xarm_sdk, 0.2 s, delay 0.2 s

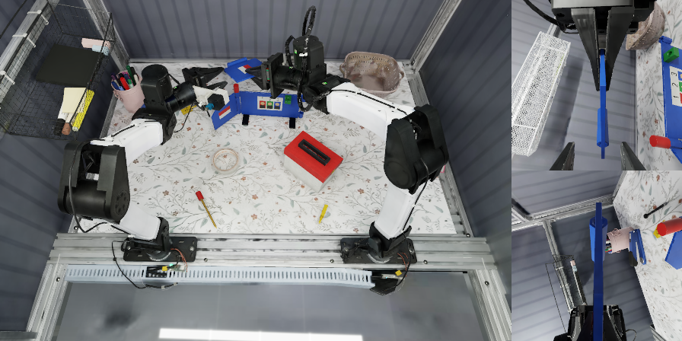R 423 53 259, 46 85 -27, -32 -13 -94, 4. L 405 132 259, 62 -78 -7, -27 -13 -95, 35. Camera -196 23 840, 47 2 -88, 1 -100 -1
right.set_servo_cartesian([423.1, 52.7, 258.8, -105.8, 12.2, -31.6])
right.set_gripper_position(35)
left.set_servo_cartesian([404.7, 132.2, 258.8, -94.0, -17.1, -140.3])
left.set_gripper_position(331)

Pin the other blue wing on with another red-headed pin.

right.set_servo_cartesian([423.2, 52.6, 258.8, -105.6, 12.1, -31.6])
right.set_gripper_position(0)
left.set_servo_cartesian([393.5, 142.4, 253.1, -95.7, -18.2, -140.5])
left.set_gripper_position(337)
